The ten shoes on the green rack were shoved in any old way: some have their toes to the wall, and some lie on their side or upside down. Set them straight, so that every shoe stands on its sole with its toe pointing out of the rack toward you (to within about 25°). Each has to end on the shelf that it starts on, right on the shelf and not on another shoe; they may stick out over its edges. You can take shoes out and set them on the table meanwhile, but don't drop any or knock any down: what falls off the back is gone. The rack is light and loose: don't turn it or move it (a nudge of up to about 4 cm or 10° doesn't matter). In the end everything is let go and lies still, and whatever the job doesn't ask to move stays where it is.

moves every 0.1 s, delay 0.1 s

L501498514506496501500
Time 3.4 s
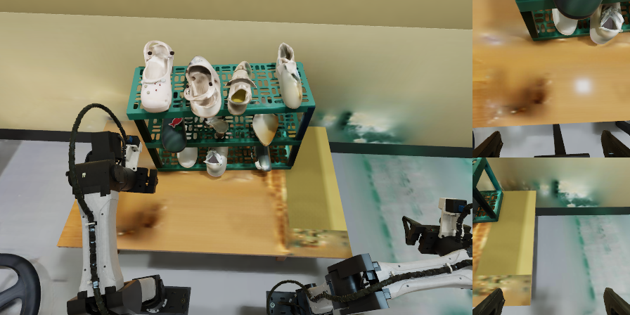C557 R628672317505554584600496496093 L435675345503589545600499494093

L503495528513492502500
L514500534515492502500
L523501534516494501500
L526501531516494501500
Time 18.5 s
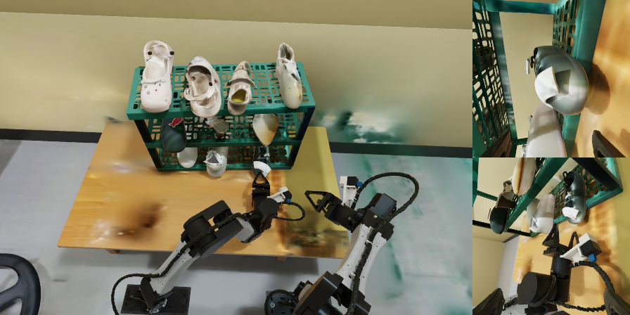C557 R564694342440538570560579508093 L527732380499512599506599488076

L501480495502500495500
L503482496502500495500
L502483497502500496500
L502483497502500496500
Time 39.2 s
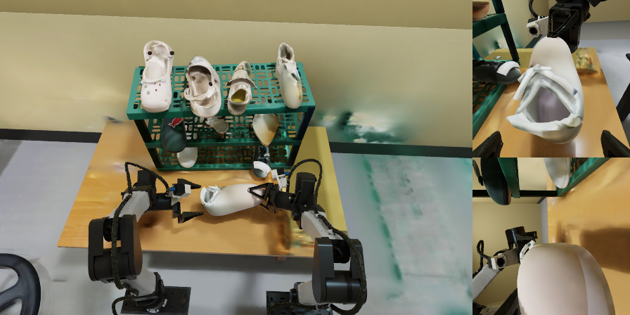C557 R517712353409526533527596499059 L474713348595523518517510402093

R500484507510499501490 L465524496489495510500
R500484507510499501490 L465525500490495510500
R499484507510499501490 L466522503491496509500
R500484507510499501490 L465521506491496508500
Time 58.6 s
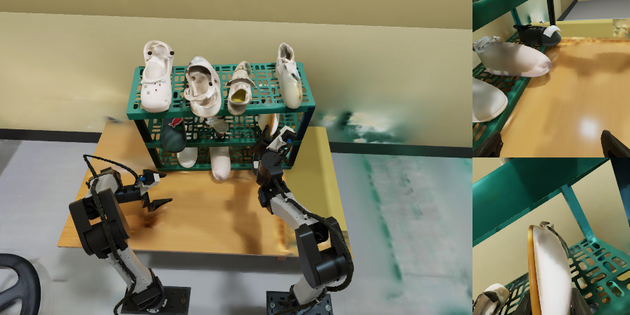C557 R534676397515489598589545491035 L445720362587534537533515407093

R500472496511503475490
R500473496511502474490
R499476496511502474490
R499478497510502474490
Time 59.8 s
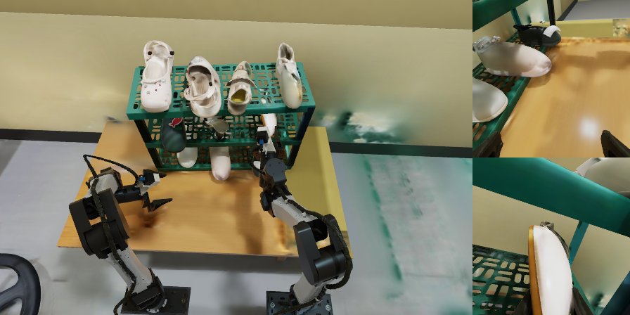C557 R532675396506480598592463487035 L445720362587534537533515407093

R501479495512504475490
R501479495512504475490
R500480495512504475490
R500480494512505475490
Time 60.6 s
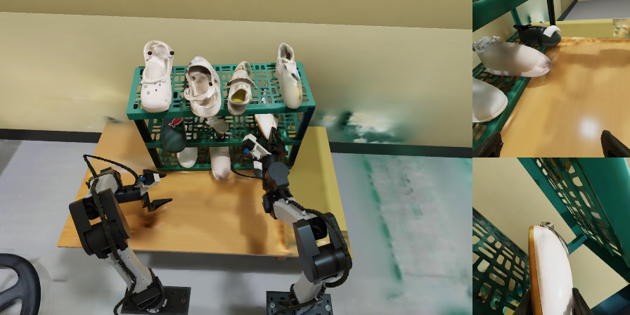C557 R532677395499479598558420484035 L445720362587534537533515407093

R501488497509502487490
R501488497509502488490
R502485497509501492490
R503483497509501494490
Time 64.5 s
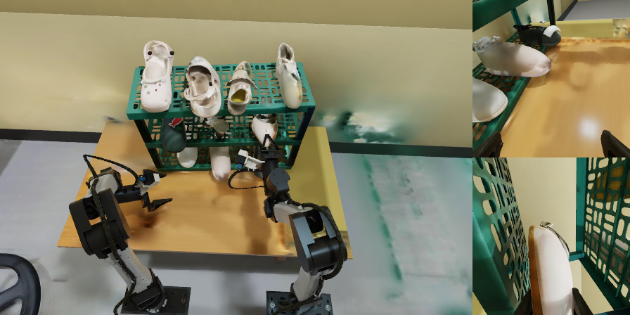C557 R530687395490482598506402482035 L444720362587534537533515407093

R502491496512501493490
R502486496511501498490
R503482496511501501490
R503494498506501501490 L500499504500498501500
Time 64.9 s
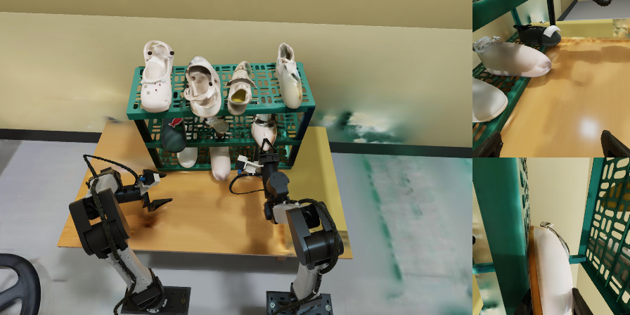C557 R530692395488483598496402482035 L444720362587534537533515407093

R503509500500502500490 L500498509500495503500
R503511501499502501490 L500499509500495503500
R503509501498501501540 L503495512500492504500
R502509501498501501540 L507493516500490504500
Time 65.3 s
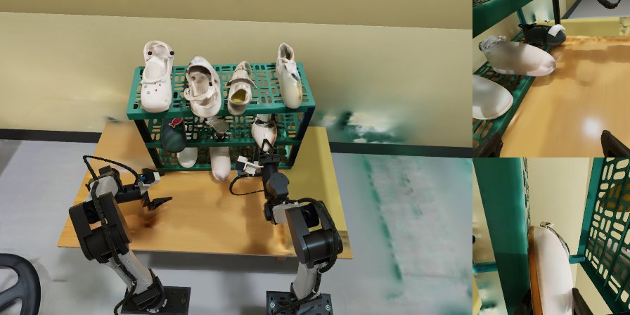C557 R530692395488482598495402482038 L444718363584535541537517409093

R502508501499501501540 L512490517499487503500
R502508501499501501522 L510486521500485503500
R502506501499501501517 L509484524501483502500
R503505501500501501507 L508484526501480502500
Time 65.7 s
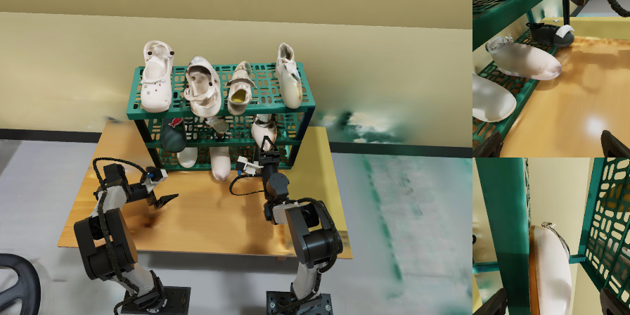C557 R530692395488482598495402482090 L449715365579538549546517413093

R504500494501501502500 L510483528502477501487
R504496488503501503500 L510481530504474500487
R505503476499499506500 L511480530506473498493
R504503469498498508500 L510480529507473497500
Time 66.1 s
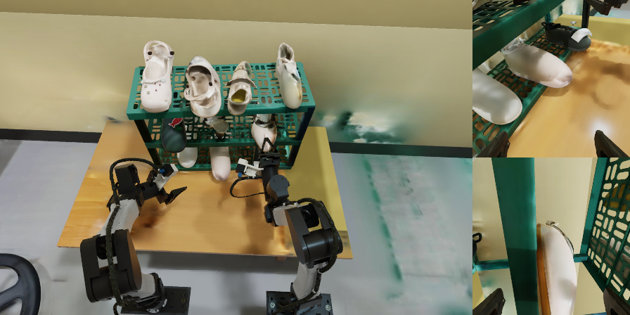C557 R530695393488484598494402483093 L456712368568540561560517422081

R504501467497497510500 L507481526508475497500
R501496478500498510500 L500482523508480498500
R500493488500498510500 L501485518507485498500
R501492495501499509500 L505488513507489498500
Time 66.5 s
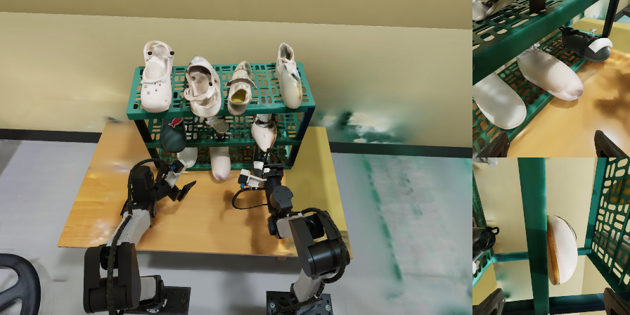C557 R532697384487488598499401488093 L462710372557538572573517433080

R502491496500499509500 L509490508506492498500
R502492496500499508500 L510490506506494499500
R503494497499499507500 L507488507506495499500
R503497498499499507500 L506489508507495499500
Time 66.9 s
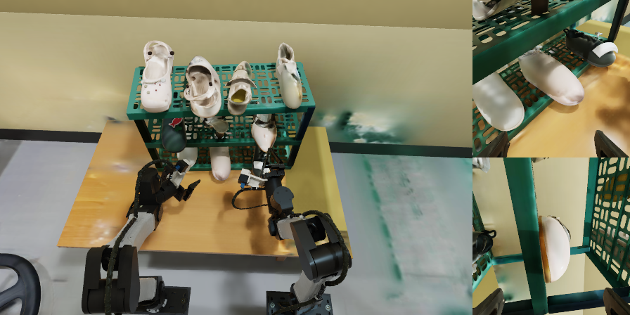C557 R532695383487486598504401487093 L465711372554538575576516437080

R502498498498499506500 L506490507506496499500
R502499498498499506500 L506491506506496499500
R503498498498499506500 L506490506506496500500
R503498498499500505500 L504490506506497500500
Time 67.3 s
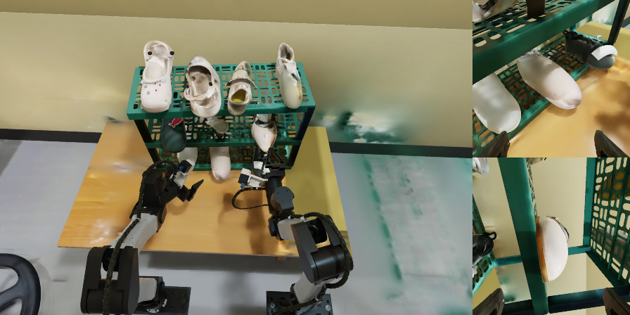C557 R532695383487486598507401487093 L468711372553537576577516438080

R503499499499500504500 L502489507506497500500
R503500499499500504500 L499489507506497500500
R503499499499500504500 L499489507506497500500
R503499499499500504500 L500489506506498500500
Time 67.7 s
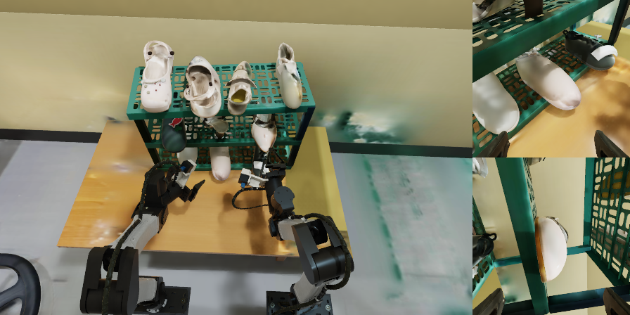C557 R532694382487487598508401488093 L469711372553537576578516439080

R503499499499500503500 L500488506507498500500
R503499499500500503500 L500488506507498499500
R503499499500500503500 L500489506506498500500
R503499499500500503500 L500489506506498500500
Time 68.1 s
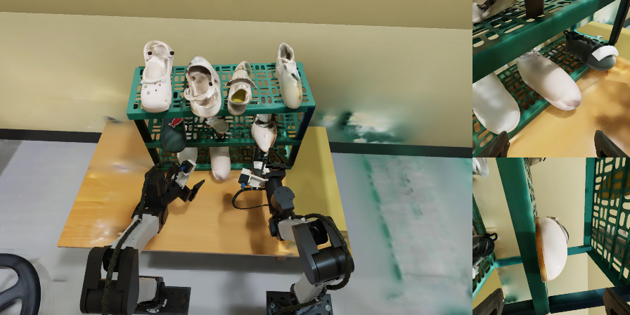C557 R532695382486487598508401488093 L468711372552537577578516439080

R503498499500500503500 L500489506506498500500
R503498499500501503500 L500489506506498500500
R503498499500501503500 L500489506506498500500
R503498499500501503500 L500489506506498500500
R502498499500500503500 L500489506506498500500
R502498499500500503500 L500490505505499500500
R503498499500500503500 L500492504504499500500
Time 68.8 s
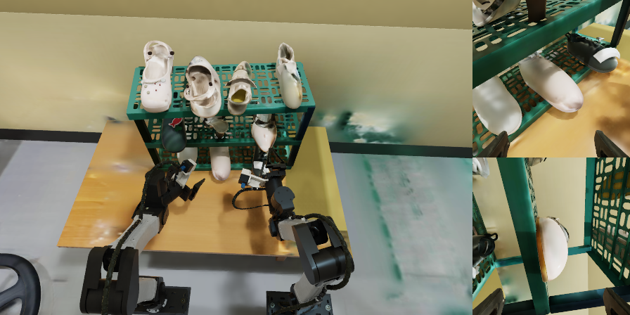C557 R532695382486487598508401488093 L469710373551535578578517441080

R503498499500501503500 L500495502
R503498499500501503500 L500496502
R503498499500501503500 L500497501
R503498499500500503500 L500498501
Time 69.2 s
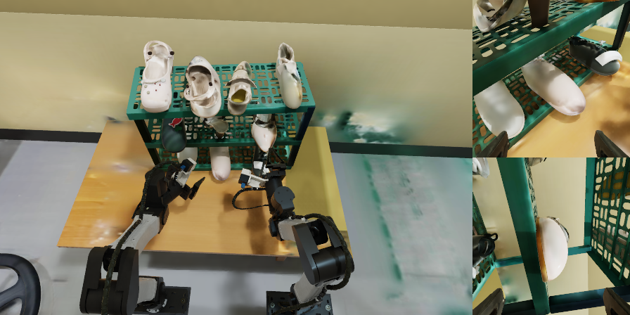C557 R532695382486487598508401488093 L468709373551534579579519441080

R502498499500500503500 L500498501
R502498500500500503500
R503498500500501503500
R503498500500501503500
R502498500
R502498500
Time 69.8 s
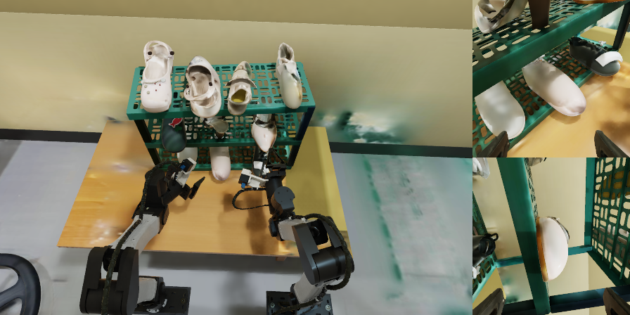C557 R532695382486487598509401488093 L468708373551533579579519442080

R502498500
R502498500
R502498500
R503498499497498510500 L510495505503493497500
R505499499493496517500 L520490510506486495500
R506500499490495523500 L525485514509480493500
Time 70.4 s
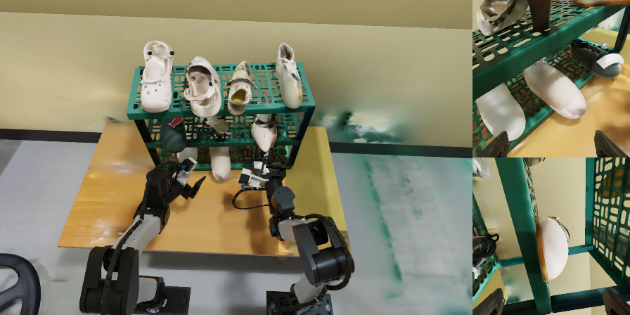C557 R532694382486488598513401489093 L471708374550531581580519443080

R505503499487494525500 L519482520510474492500
R503508500485492526500 L510482524510470491500
R502510500483492526500 L506482525510468490500
R501510500483492526500 L504475526512468490500
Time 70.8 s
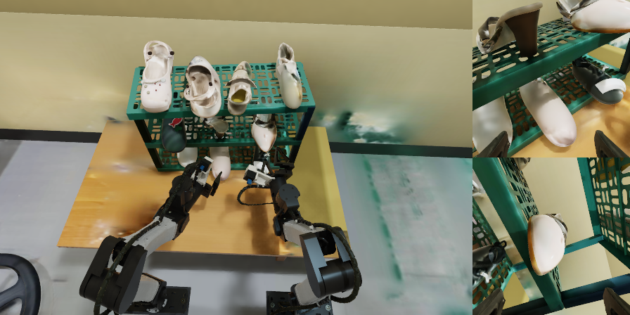C557 R535694381484493599535406499093 L483705376538522590589518458080

R499508500483492527500 L505468527514468489500
R499505500484492527500 L504468524514468489500
R499503501484492527500 L503471521513467489500
R498500500485492527500 L502475517512467489500
